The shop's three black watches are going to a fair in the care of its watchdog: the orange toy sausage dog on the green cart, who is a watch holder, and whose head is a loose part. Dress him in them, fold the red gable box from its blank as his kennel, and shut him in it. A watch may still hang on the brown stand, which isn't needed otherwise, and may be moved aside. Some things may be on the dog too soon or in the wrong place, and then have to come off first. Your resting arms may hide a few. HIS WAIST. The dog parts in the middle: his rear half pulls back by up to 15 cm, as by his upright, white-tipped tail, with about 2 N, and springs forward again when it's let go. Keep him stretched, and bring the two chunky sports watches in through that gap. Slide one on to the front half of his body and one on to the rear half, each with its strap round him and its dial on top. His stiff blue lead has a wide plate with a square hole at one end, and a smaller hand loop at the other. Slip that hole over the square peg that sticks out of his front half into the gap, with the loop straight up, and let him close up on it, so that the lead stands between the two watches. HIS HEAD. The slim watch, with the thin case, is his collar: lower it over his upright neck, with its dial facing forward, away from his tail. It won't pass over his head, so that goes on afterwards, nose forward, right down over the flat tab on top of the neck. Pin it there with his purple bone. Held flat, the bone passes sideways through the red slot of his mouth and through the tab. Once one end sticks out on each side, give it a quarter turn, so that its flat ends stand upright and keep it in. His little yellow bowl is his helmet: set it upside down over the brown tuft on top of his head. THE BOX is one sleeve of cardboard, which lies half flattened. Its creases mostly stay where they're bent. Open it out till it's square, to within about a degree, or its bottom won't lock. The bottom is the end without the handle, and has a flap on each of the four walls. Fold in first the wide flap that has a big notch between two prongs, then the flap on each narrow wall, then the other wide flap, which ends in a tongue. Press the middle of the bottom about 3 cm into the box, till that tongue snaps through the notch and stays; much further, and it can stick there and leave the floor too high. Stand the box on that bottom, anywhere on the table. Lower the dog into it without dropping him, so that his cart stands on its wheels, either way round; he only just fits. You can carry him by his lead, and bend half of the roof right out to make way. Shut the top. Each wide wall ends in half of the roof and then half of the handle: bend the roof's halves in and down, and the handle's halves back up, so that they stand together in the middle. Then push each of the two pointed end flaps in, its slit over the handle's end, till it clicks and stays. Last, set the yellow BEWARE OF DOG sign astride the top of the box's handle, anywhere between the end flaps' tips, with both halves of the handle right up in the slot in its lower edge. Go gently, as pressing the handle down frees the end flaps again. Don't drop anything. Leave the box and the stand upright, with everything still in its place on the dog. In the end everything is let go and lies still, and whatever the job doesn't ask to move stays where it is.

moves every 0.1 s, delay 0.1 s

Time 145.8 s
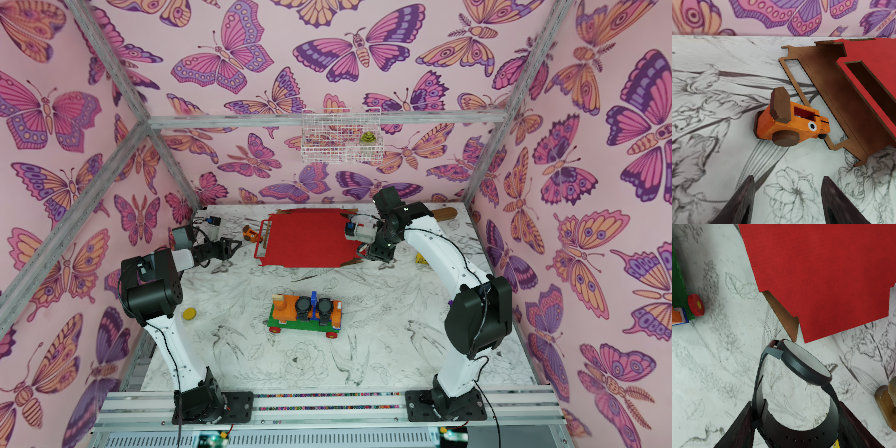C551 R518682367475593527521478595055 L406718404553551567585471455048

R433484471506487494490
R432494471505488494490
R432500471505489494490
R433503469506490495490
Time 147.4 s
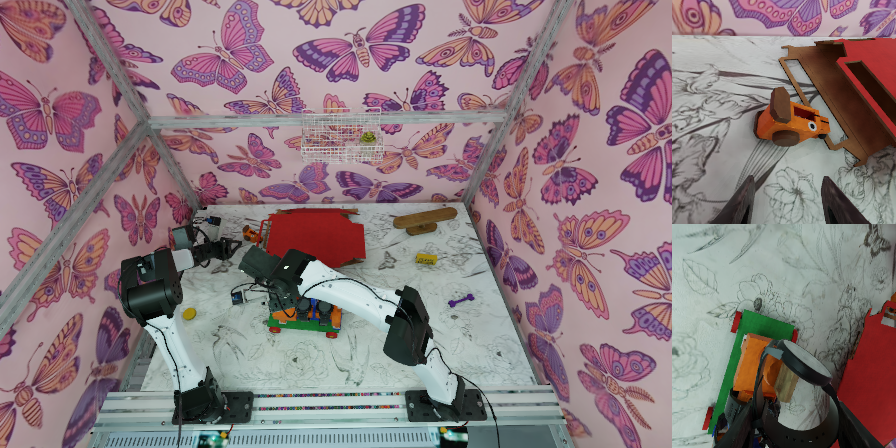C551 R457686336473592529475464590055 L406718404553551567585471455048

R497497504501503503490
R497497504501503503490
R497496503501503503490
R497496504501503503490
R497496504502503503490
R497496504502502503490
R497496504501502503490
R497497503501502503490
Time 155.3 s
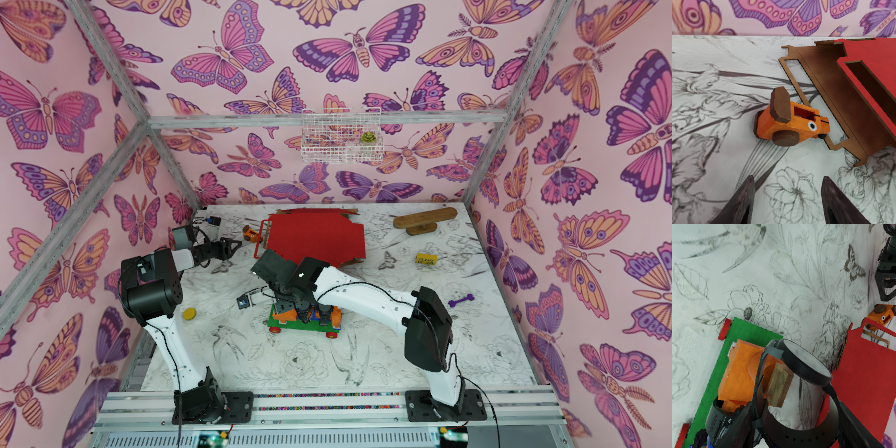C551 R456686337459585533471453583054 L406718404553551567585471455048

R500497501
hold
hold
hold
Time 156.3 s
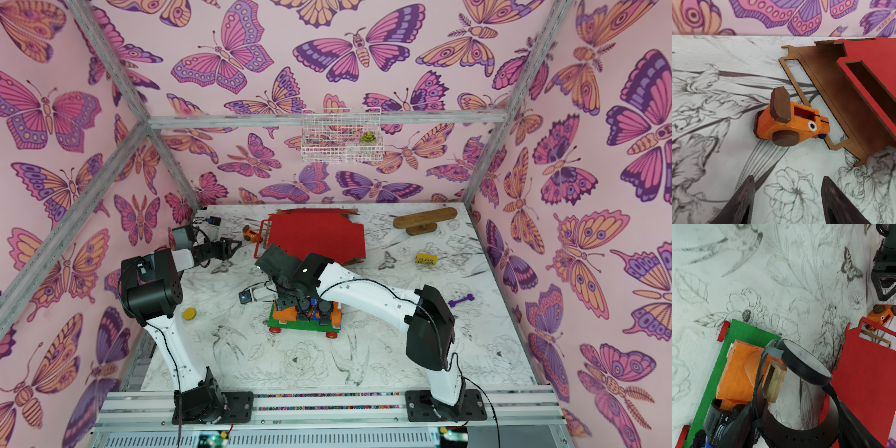C551 R457685339456585529474457587054 L406718404553551567585471455048

R496534496480499499490
R496535495478498499490
R497535496478499498490
R496529495482499498490
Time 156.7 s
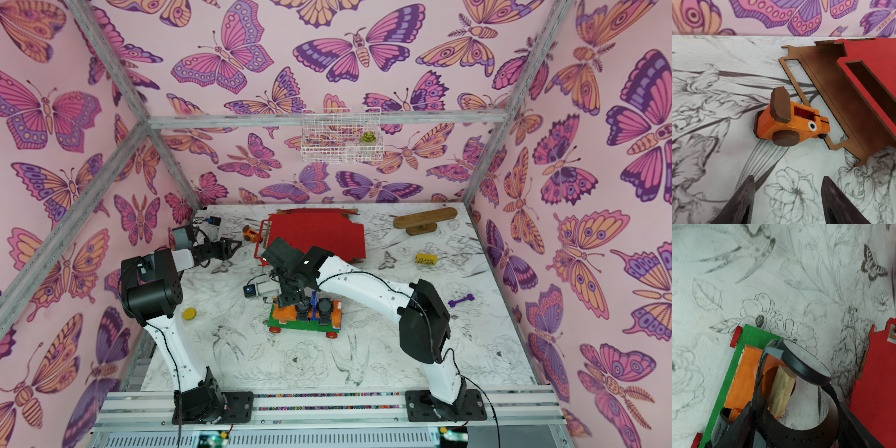C551 R457692339454588513474473593054 L406718404553551567585471455048

R496525494486498498490
R496528493489498497490
R496531493490498497490
R496532493491498496490
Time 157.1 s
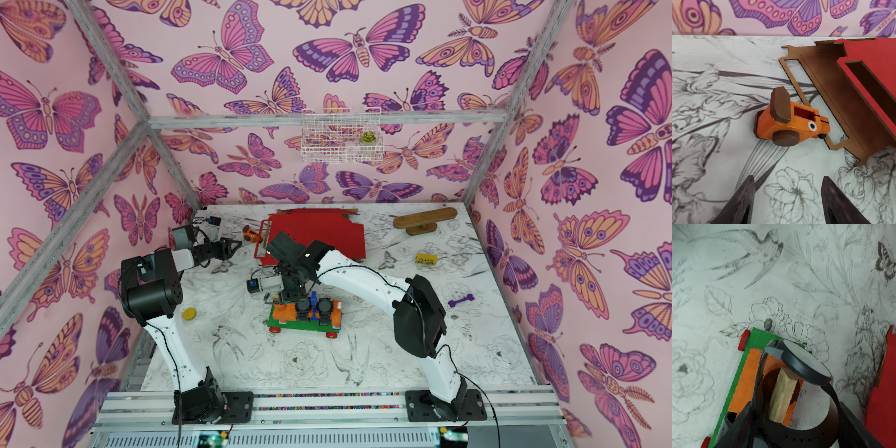C551 R457692340452587507475479595054 L406718404553551567585471455048

R497535495492499495490
R497537495493499495490
R497540495494499495490
R497541495494499494490
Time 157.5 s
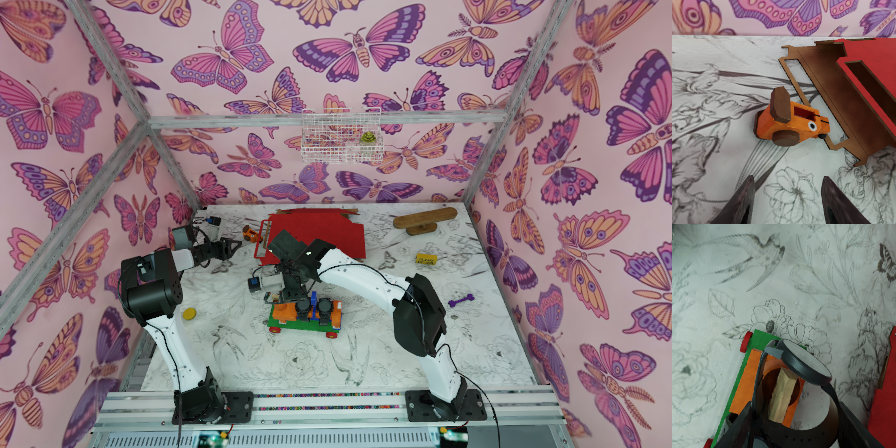C551 R457692340451587504475481595054 L406718404553551567585471455048

R497541495495499494490
R497540495495499493490
R497541495495499493490
R497540495496499493490
R497540495496499493490
R497540495495499493490
R497541495495499493490
R497540495495499493490
R497534495500499493490
R497527495504499493490
R497520495508500492490
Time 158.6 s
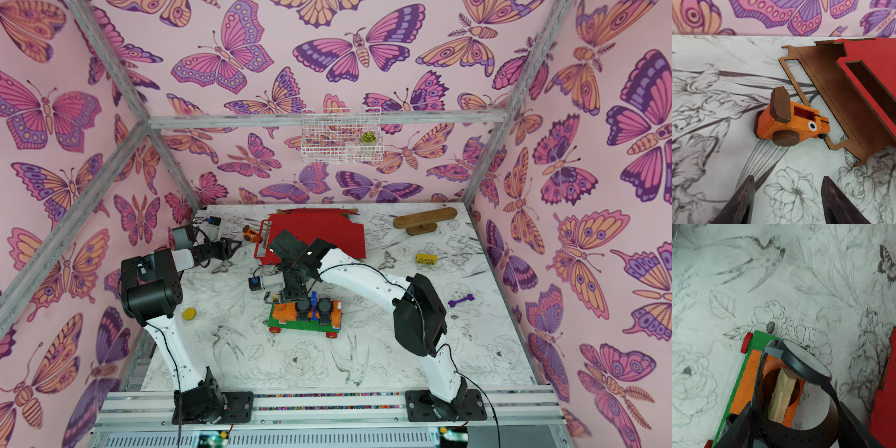C551 R457692340450587505475480595054 L406718404553551567585471455048

R498512495512500492490
R498506495514500492490
R498499496515500493490
R499492496515500494490
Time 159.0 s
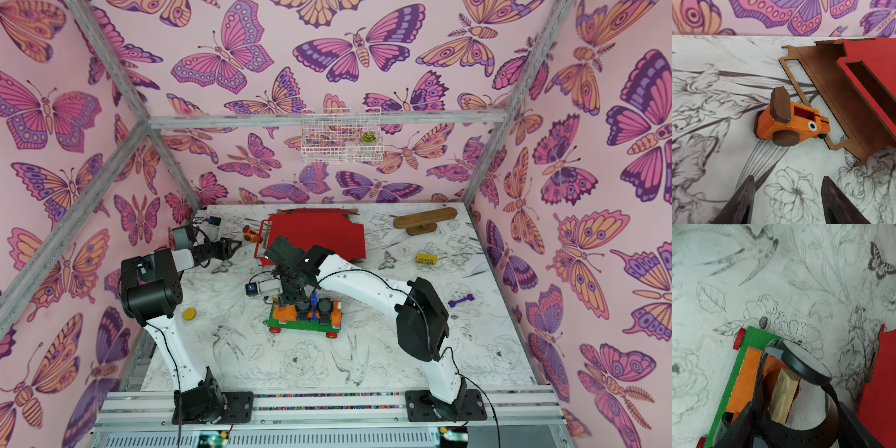C551 R457692339455588517475470592054 L406718404553551567585471455048

R500485497516500495490
R502480499516500497490
R502478502516500497490
R502486503512500498490
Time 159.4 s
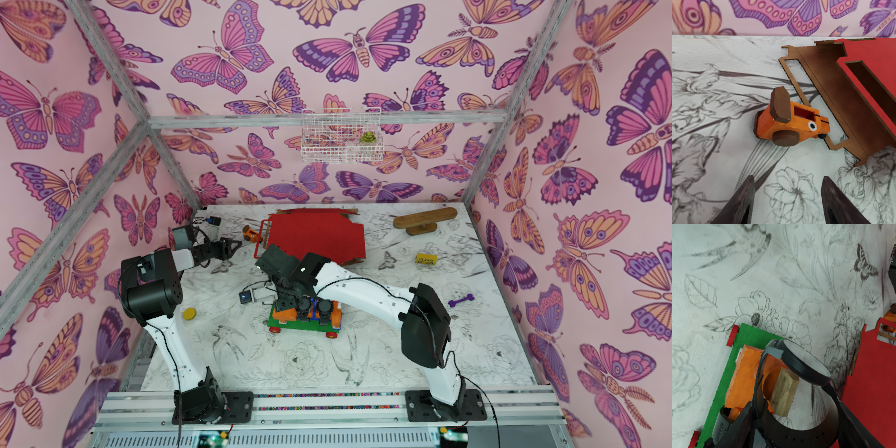C551 R456687338457586528474458587054 L406718404553551567585471455048

R501494502508499497490
R500499502505499498490
R500501500503499498490
R499501499502499498490
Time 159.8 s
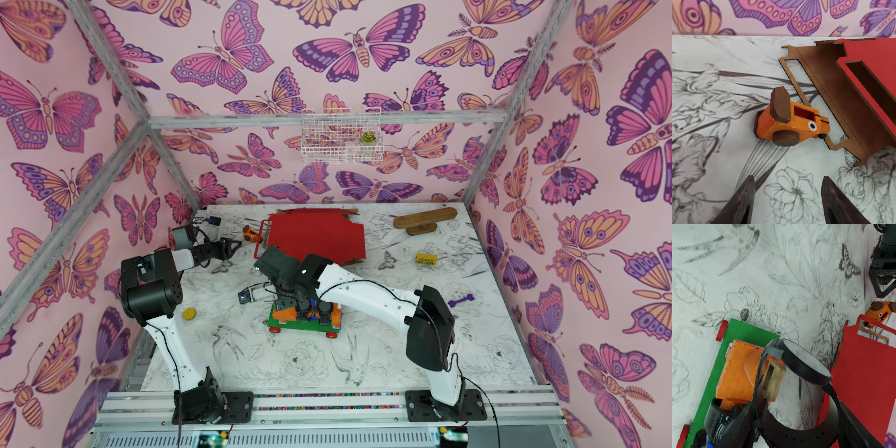C551 R457685339458585533474454585054 L406718404553551567585471455048

R499501499502499498490
R499501498502498498490
R499501498
R499501498
R499501498
R499501498
R499501498
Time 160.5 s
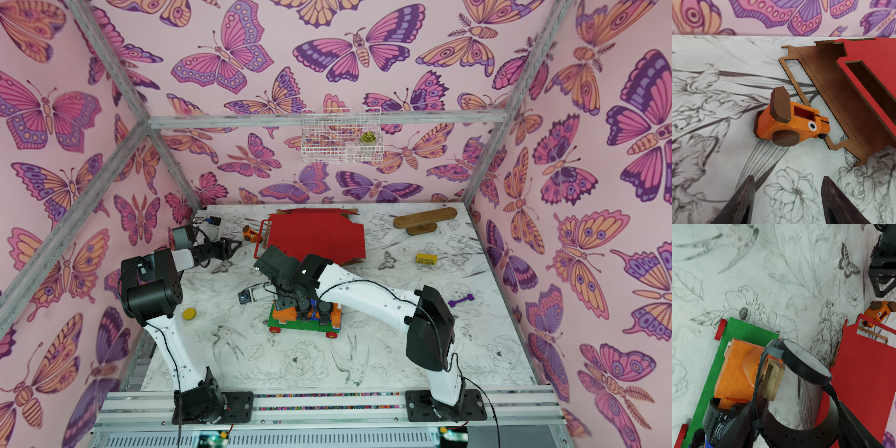C551 R457685339458584534473453584054 L406718404553551567585471455048

hold
hold
hold
hold
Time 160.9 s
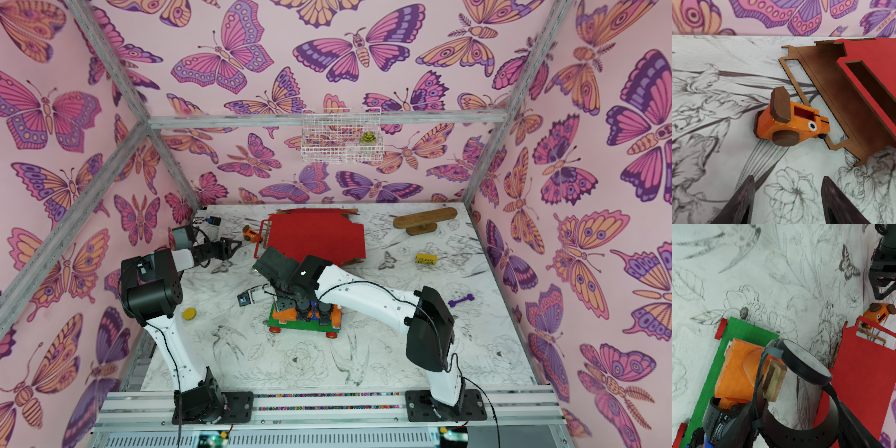C551 R457685338458584534472453584054 L406718404553551567585471455048

R499500499496500499490
R499500497490499499490
R498500496487499498490
R498507496488499498490
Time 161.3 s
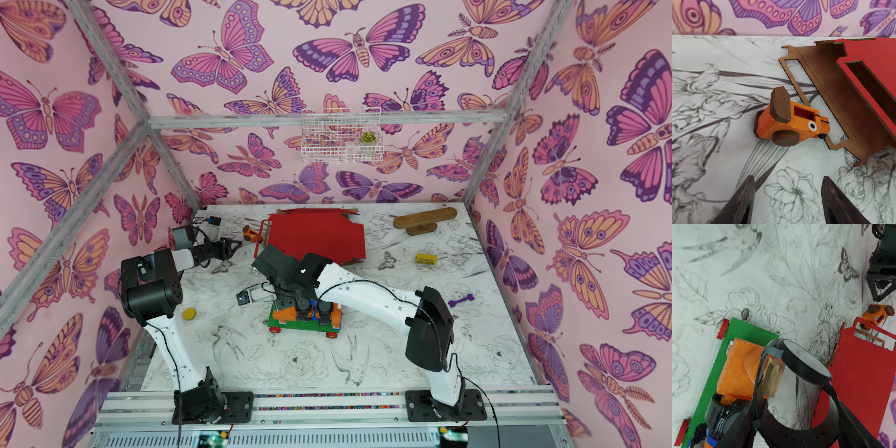C551 R455681337457585531471455584054 L406718404553551567585471455048

R502515497490500496490
R504518497492501496490
R502515498494501497490
R500511500495501499490
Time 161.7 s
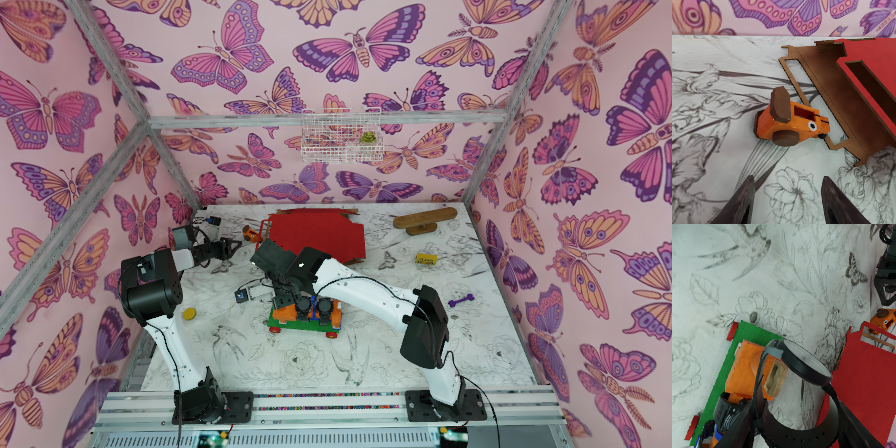C551 R456682337458587526470459586054 L406718404553551567585471455048

R499511500496501499490
R499511501496502499490
R499510501496502499490
R499510501496502499490
R499510501496502499490
R499510501496502499490
R499510501496502499490
R499509501496501499490
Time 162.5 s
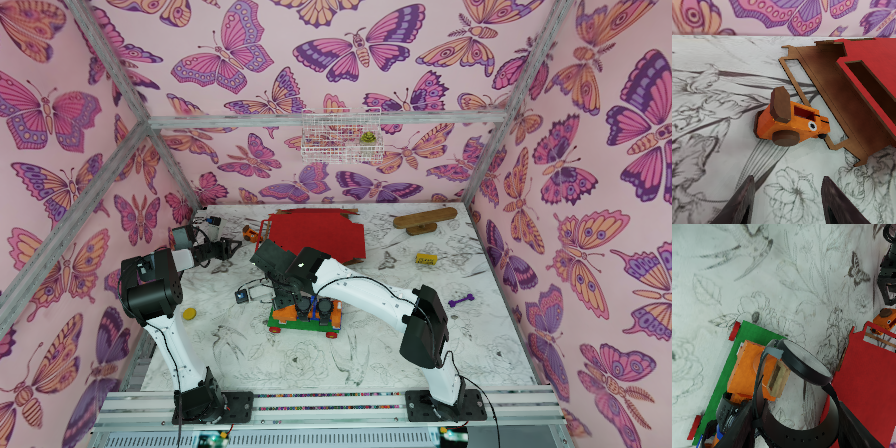C551 R456683336459588525470461587054 L406718404553551567585471455048

R500506501
hold
hold
hold
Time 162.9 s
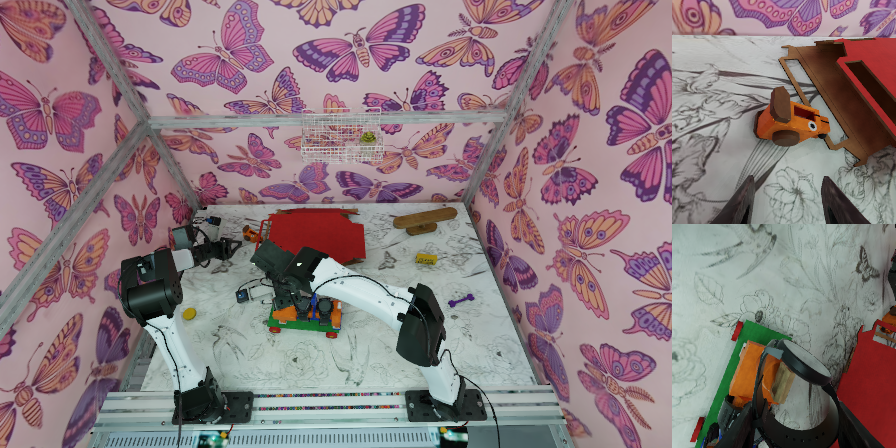C551 R456685337460589524470463588054 L406718404553551567585471455048

hold
R500503502498501500490
R501507505496501500490
R501514505491501500490
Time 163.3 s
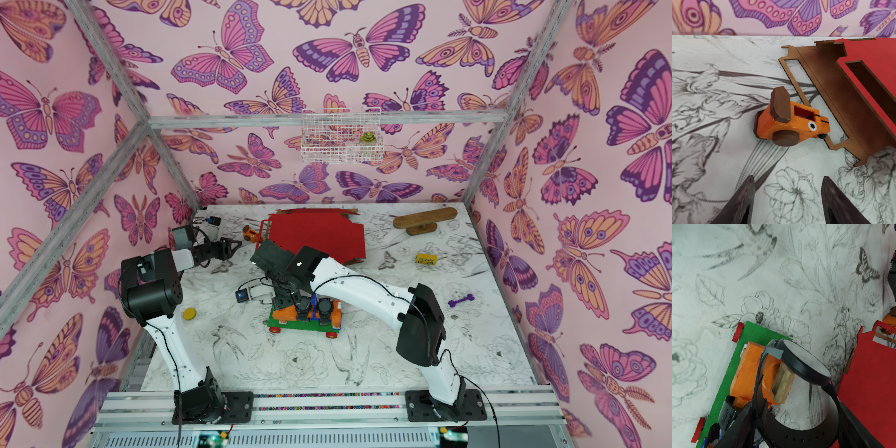C551 R456685337459589522471464589054 L406718404553551567585471455048

R501521503487500500490
R500524500484500500490
R499524496482499501490
R498524495481498501490
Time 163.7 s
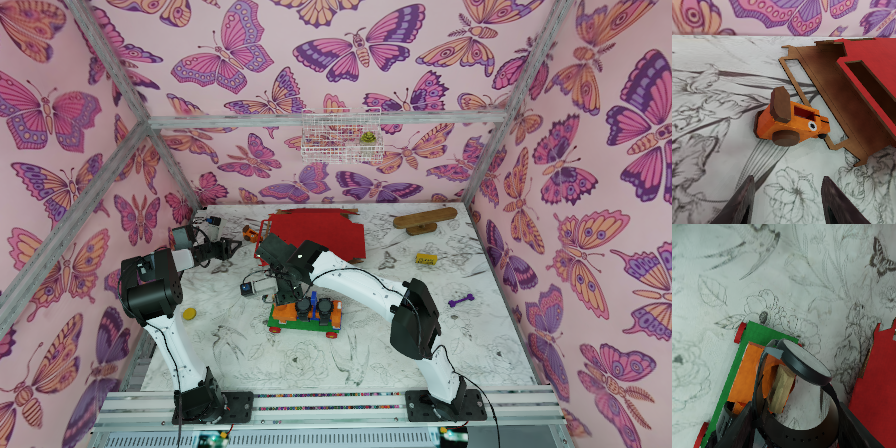C551 R456691339459591511472476593054 L406718404553551567585471455048

R498523495480498502490
R498517494484498502490
R498520494488498500490
R498524494491498499490
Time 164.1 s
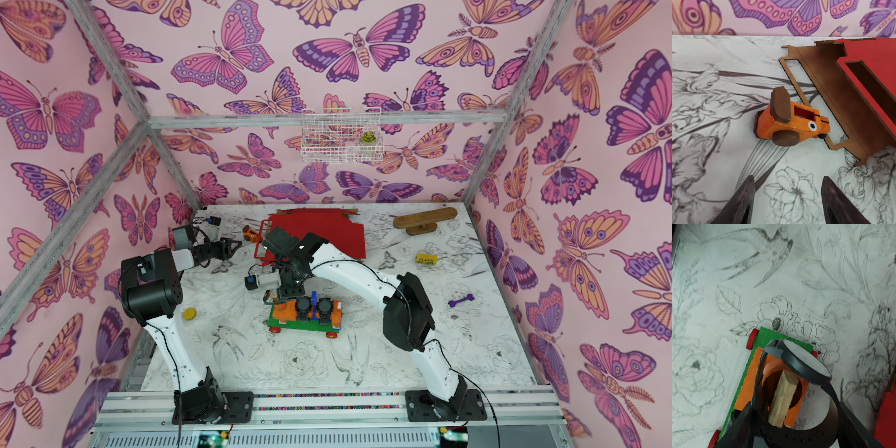C551 R457693340456590497473490596054 L406718404553551567585471455048

R499526495492498498490
R499527495493499497490
R499530495495499497490
R499532495496499496490
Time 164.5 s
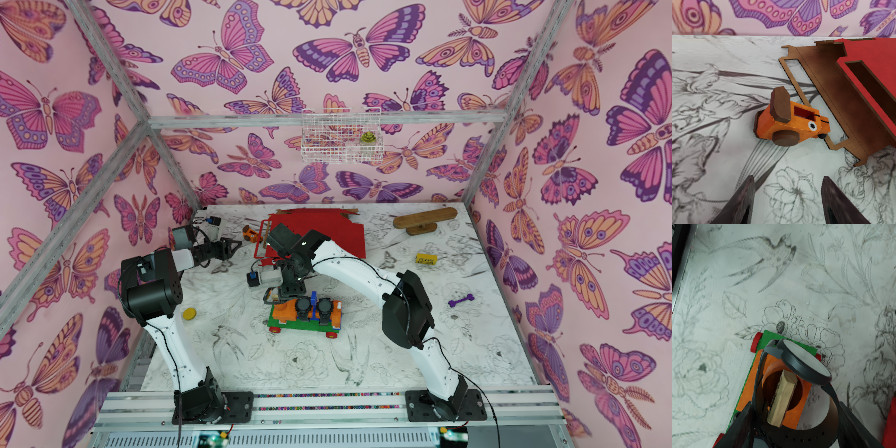C551 R457693340454588493473493596054 L406718404553551567585471455048

R499535495497498496490
R499537496497498495490
R499536495498498495490
R499536495499498494490
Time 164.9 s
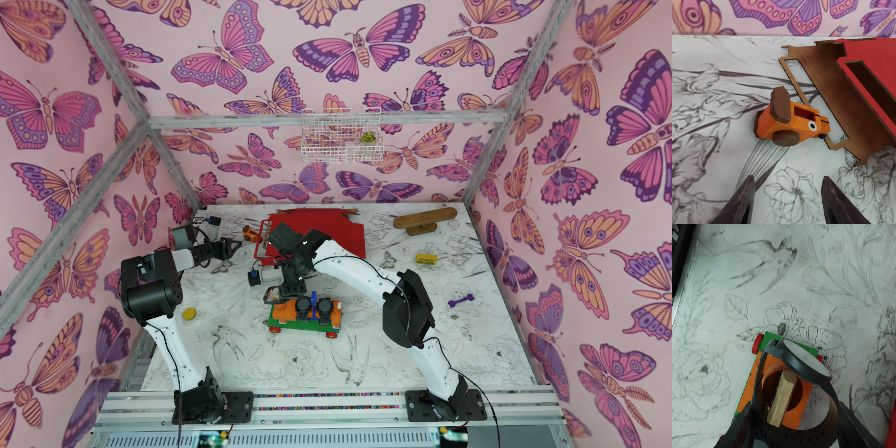C551 R457693340453588492474495596054 L406718404553551567585471455048

R499536495499498494490
R499536495499498494490
R499536495499498494490
R499536495499498494490
R499536495499498494490
R499536496499498494490
R499530495503499494490
R499523495507499493490
R499515495511499493490
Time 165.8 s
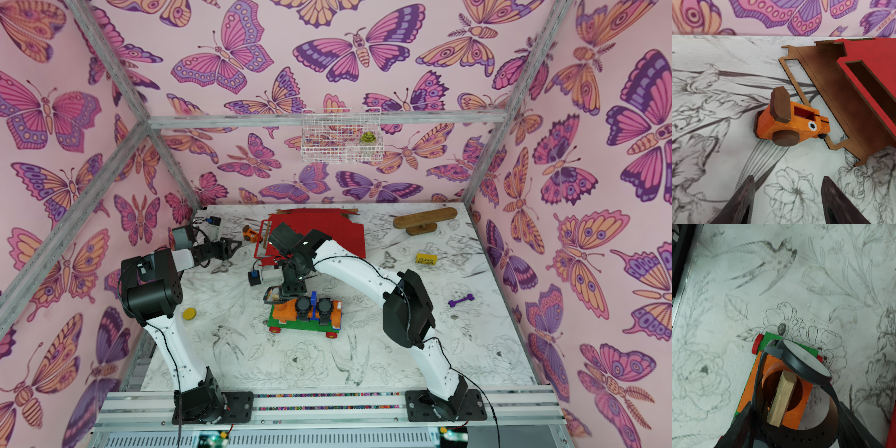C551 R457693340452588493474494596054 L406718404553551567585471455048

R499508494515499493490
R500501495517499493490
R500494495517499494490
R501487496517499495490
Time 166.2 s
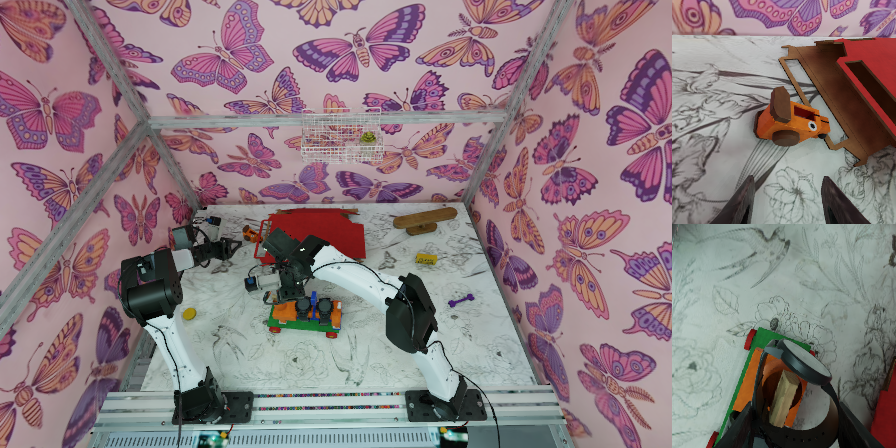C551 R456692339458590505473482595054 L406718404553551567585471455048

R501481496518499497490
R502476496518499498490
R503470499518500500490
R504473502514500501490
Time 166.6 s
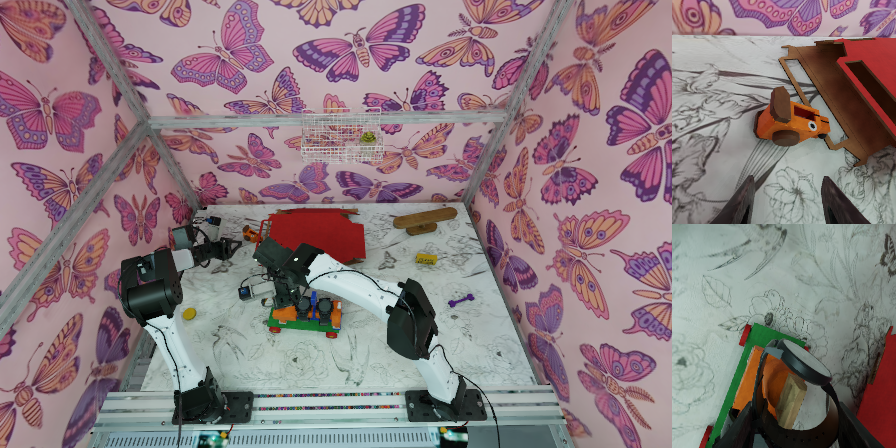C551 R455690337462591517471471591054 L406718404553551567585471455048

R504480503510500501490
R504487503507500500490
R503490501506499500490
R503490500505499501490
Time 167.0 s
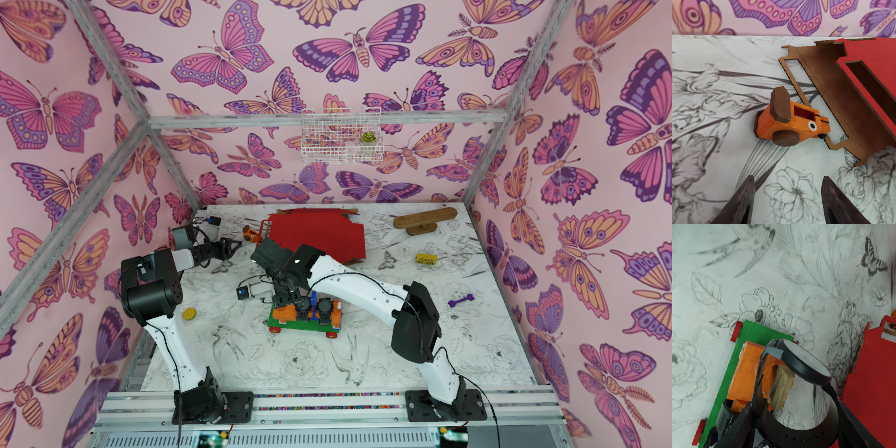C551 R456687338462590522472466590054 L406718404553551567585471455048

R502490499504498501490
R502490499504498501490
R502490498504498501490
R502490498504498501490
R502490498504498501490
R502490498504498501490
R502490498504498501490
R502490499504498501490
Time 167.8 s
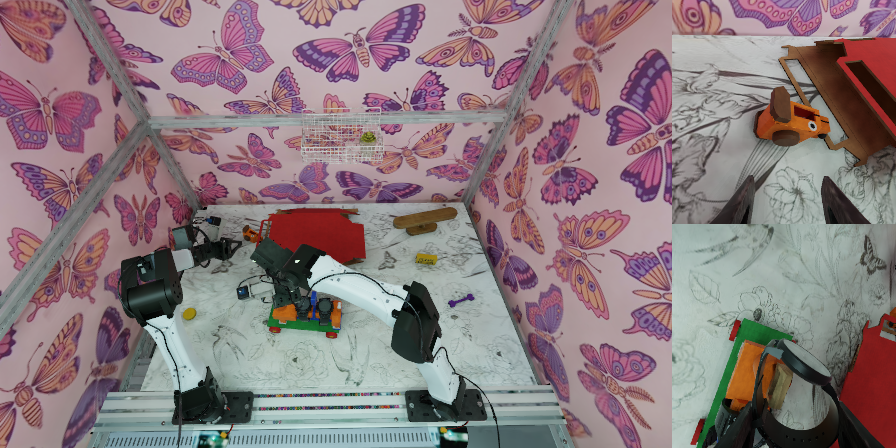C551 R456687339462590522472466590054 L406718404553551567585471455048

R501491498503499501490
R500492498503499501490
R500495499
R500496499
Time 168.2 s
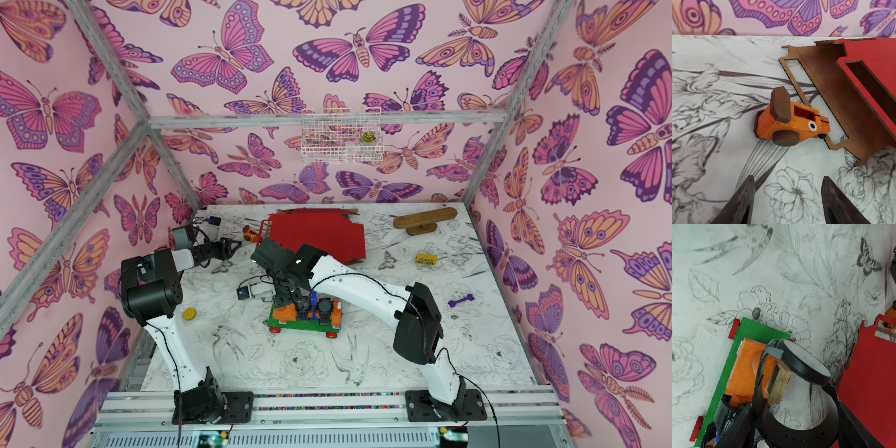C551 R456686338462589524472464589054 L406718404553551567585471455048

R500496500
R500496499
R500496499
R500496499
R500496499
R500496499
R500496499
R500496499
R500496499
R500496499
R500497500
